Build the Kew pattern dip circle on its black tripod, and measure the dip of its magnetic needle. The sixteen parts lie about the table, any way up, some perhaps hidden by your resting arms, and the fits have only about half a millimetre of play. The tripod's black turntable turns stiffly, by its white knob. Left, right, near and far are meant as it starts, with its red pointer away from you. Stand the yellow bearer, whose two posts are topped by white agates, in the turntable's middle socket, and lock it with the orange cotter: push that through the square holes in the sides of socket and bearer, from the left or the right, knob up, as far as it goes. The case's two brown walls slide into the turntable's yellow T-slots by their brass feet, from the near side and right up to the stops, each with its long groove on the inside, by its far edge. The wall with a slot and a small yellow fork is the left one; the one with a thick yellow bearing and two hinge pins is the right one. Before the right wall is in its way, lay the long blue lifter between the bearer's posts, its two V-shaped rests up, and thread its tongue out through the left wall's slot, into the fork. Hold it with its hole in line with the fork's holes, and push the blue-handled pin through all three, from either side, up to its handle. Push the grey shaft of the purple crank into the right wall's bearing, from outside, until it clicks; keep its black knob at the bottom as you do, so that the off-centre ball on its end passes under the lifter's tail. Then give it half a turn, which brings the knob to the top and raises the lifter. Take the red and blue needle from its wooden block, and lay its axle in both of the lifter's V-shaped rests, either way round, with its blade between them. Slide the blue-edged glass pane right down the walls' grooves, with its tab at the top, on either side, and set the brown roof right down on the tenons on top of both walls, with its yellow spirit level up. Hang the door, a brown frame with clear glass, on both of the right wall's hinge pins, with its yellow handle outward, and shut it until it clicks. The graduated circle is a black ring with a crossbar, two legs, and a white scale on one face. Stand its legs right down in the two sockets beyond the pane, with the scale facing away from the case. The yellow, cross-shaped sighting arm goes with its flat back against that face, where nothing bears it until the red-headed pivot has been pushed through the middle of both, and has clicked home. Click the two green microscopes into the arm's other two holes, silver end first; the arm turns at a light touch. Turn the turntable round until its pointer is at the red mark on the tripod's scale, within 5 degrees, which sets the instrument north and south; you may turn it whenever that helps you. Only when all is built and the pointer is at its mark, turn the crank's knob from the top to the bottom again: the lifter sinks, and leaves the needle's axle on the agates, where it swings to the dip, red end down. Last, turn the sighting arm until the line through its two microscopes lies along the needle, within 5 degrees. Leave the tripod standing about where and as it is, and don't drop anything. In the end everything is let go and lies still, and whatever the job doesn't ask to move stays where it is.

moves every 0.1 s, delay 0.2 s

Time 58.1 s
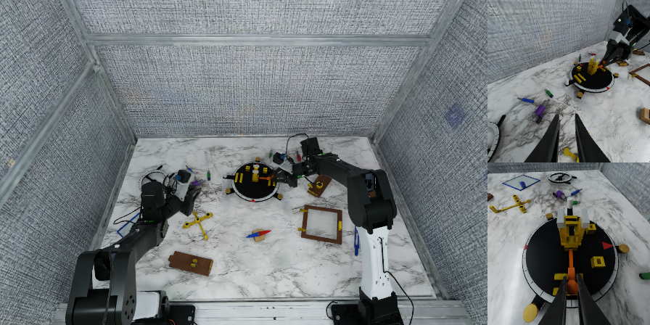C551 R524709397419557513513497599014 L457691370550539577583501445023

R498501501
R498501501
R498501501
R498501501
R498501502
R498501502
R498501502
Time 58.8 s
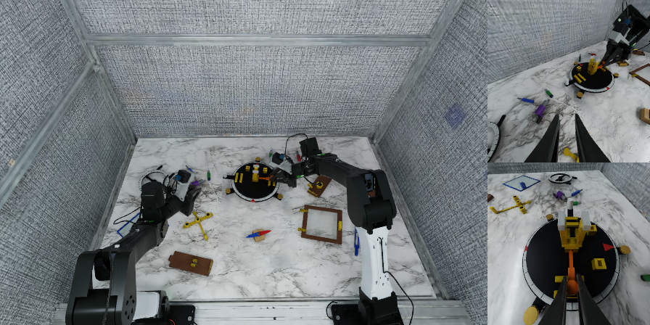C551 R523709397419557513513497599014 L457691370550539577583501445023

R498501502
R497502502
R497502502500500501490
R495502502
R494502502500500502490
